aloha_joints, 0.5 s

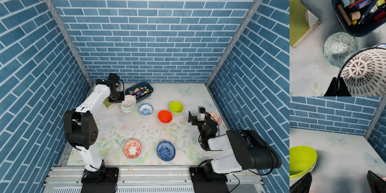R joints 1 89 9 69 4 -9, 356 -313 119, 98 -6 -19, -3 -98 17, 93. L joints -8 108 96 -60 6 -12, 422 223 162, 30 -15 -94, 2 -99 16, 6. Camera -55 63 796, 63 -1 -77, -1 -100 1
[-0.144, 1.884, 1.677, -1.041, 0.101, -0.212, 0.07, 0.011, 1.548, 0.162, 1.204, 0.067, -0.154, 1.00]

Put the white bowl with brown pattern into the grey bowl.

[-0.071, 1.967, 1.749, -1.012, 0.151, -0.126, 0.00, 0.011, 1.548, 0.162, 1.204, 0.067, -0.154, 1.00]
